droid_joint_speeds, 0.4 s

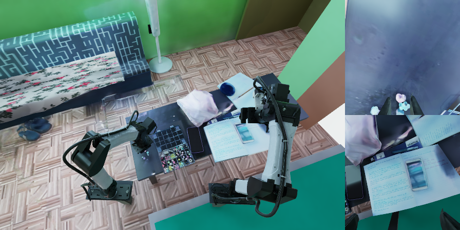R joints -12 78 99 -84 -6 -11, 277 -349 310, 47 1 -88, 2 -100 0, 92. L joints -34 96 54 -47 0 -75, 224 159 21, 0 -1 -100, 67 -74 1, 20. Camera -142 -20 993, 52 2 -85, 3 -100 -1

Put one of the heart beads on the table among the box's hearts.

[0.00, 0.00, 0.00, 0.00, 0.00, 0.00, 0.00, 0.00, 0.05, 0.02, -0.01, 0.00, -0.01, 0.77]
